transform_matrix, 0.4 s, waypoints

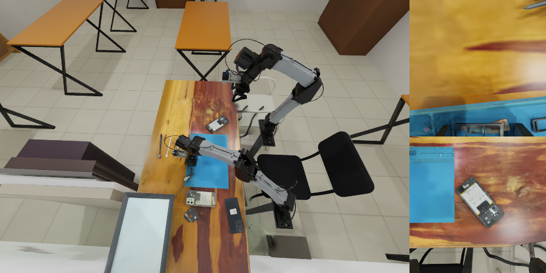R 273 -277 307, 43 -1 -90, -1 -100 0, 92. L 501 0 14, 20 -2 -98, -11 -99 0, 53. Camera 399 325 881, 2 -50 -87, -100 -5 0
right matrix: 0.903 -0.010 0.430 0.273 -0.007 -1.000 -0.008 -0.277 0.430 0.004 -0.903 0.307; gripper: 0.092
left matrix: 0.975 -0.109 0.196 0.501 -0.108 -0.994 -0.017 0.000 0.196 -0.004 -0.981 0.014; gripper: 0.053

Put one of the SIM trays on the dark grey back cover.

left matrix: 0.974 -0.109 0.197 0.502 -0.107 -0.994 -0.021 0.000 0.198 -0.001 -0.980 0.013; gripper: 0.047
